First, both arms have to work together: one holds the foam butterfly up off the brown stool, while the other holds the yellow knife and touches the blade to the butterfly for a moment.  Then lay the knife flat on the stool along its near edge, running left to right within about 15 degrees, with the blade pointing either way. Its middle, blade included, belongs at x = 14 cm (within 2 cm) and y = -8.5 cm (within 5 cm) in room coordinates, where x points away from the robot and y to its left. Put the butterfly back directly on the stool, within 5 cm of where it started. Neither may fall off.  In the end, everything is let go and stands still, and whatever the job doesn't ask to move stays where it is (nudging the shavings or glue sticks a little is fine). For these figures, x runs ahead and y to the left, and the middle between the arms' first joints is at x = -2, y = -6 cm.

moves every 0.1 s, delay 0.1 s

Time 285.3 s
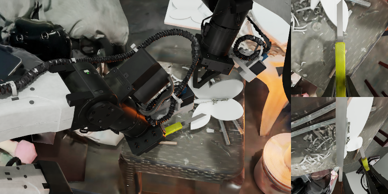C557 R516625333466589470502469405000 L493632309534593514541498409017

L499507499498500503490
L499507500498500503490
L499507500498500503490
L499507500498500503490
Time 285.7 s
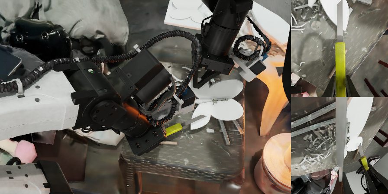C557 R516625333466589470502469405000 L493632309532594513541498409017

L499507499498500503490
L499506499499500503490
L499505499
L499505500
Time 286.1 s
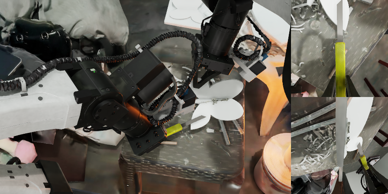C557 R516625333466589470502469405000 L493633309532594512541498409017

L499505500
L498505499
L498503500
L498502500
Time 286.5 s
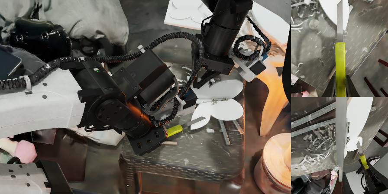C557 R516625333466589470502469405000 L493634309530595511541498409017

L498502500
L498502500
L498502500
L498502501
L498502501
L499501500
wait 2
L502499498501506498490
L506497496503513497490
L512497495505520495490
L517497494506524493490
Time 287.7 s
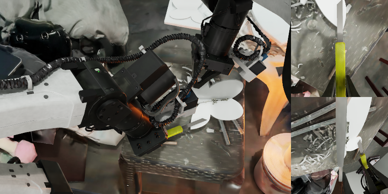C557 R516625333466589470502469405000 L493634309530595511537499407017

L528501493507526491490
L536506493507527490490
L531507494504521492490
L528509496503518493490
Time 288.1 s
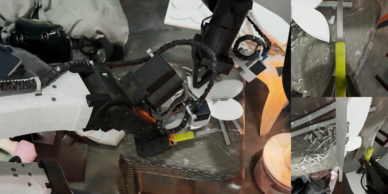C557 R516625333466589470502469405000 L499635308535593509516504401017

L526508497502515493490
L526509496502515493490
L522505496501512493490
L517504497500509494490
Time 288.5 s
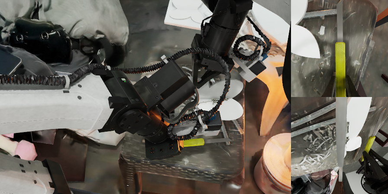C557 R516625333466589470502469405000 L504639307536593507504506400017

L513505497499506496490
L511507496498505498490
L510506496497505498490
L510504497498504498490
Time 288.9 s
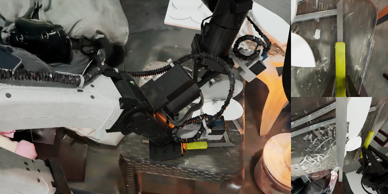C557 R516625333466589470502469405000 L505642307535594505500505400017

L511501498498504497490
L511500499498504496490
L510500499498503497490
L510499499498503497490
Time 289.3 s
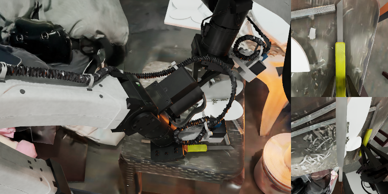C557 R516625333466589470502469405000 L506644307533594503499504400017

L508499498499503497490
L507499498499503497490
L506499498499503497490
L506499498499503497490
